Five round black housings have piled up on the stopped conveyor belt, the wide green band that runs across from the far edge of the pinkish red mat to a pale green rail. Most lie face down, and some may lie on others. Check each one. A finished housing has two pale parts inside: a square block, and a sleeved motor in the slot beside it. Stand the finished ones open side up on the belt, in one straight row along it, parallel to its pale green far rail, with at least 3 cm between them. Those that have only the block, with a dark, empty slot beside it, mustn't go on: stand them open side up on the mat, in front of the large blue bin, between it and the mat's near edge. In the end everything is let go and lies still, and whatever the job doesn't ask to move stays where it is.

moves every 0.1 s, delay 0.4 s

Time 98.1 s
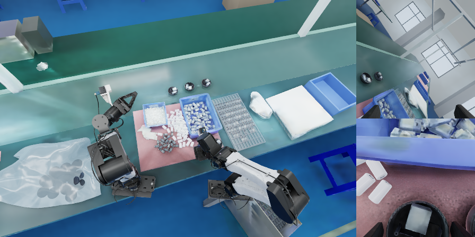C561 R535732335484585550596501529071 L456669372566483573533419451078

R501460499
R504471496498501498500
R505482494497501498500
R504486494497501498500
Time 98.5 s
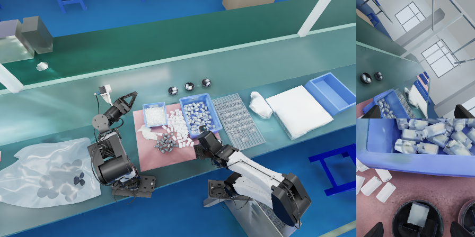C561 R534725336484584551596501529071 L456669372566483573533419451078

R503489496
R501490498
R500492499
R499491500
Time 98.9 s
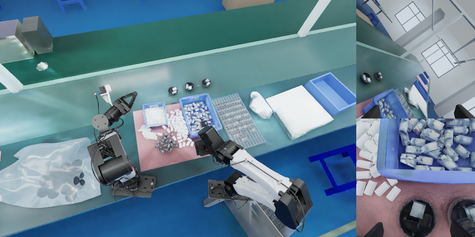C561 R535717336485585551596500528071 L456669372566483573533419451078

R499490501
R498490502
R498491502
R499495501
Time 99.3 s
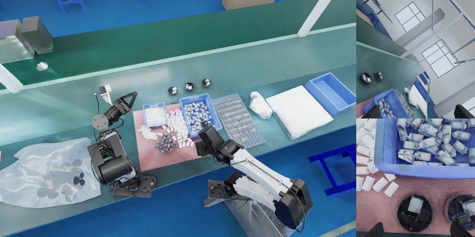C561 R536717335486586549596499528071 L456669372566483573533419451078

hold
hold
hold
hold
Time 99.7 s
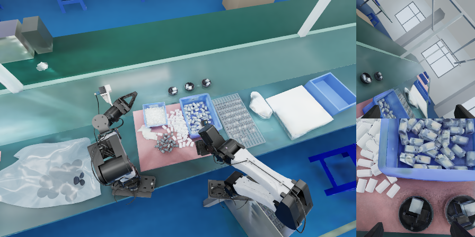C561 R535715335485585550596500528071 L456669372566483573533419451078

hold
hold
hold
hold
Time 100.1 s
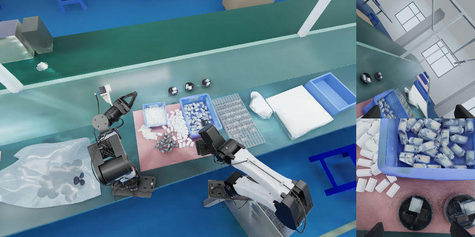C561 R535714335486585550596500528071 L456669372566483573533419451078

hold
hold
hold
hold
